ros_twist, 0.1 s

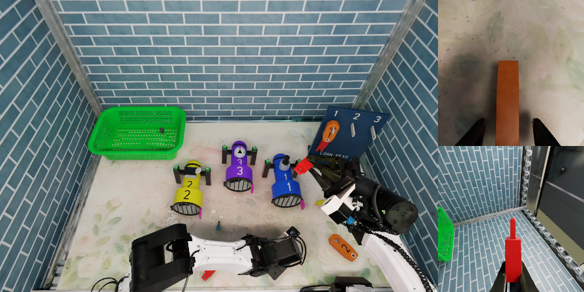R 222 -159 419, 31 89 35, 0 -37 93, 13. L 132 -134 25, 31 -39 -87, -78 -63 1, 50. Camera -106 45 886, 63 0 -78, -1 -100 0

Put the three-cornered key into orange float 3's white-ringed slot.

right_twist: {linear: {x: 0.000, y: 0.000, z: 0.000}, angular: {x: 0.00, y: 0.00, z: 0.00}}
right_gripper: {position: 0.000}
left_twist: {linear: {x: 0.000, y: 0.000, z: 0.000}, angular: {x: 0.00, y: 0.00, z: 0.00}}
left_gripper: {position: 0.050}
